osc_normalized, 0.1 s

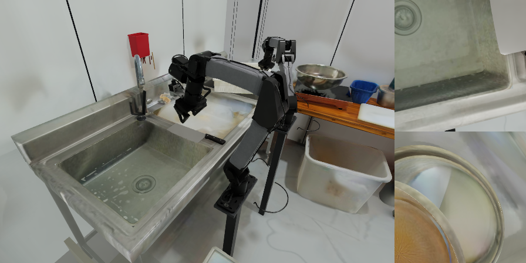R 296 -703 202, 11 -22 -97, -98 11 -14, 5. L 256 274 302, 33 -17 -93, -18 -98 12, 61. Camera -193 848 707, 48 -68 -55, -82 -58 0

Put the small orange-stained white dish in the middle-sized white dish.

[-0.006, 0.002, -0.058, -0.010, 0.002, 0.002, 1.00, 0.000, 0.000, 0.000, 0.000, 0.000, 0.000, -0.34]
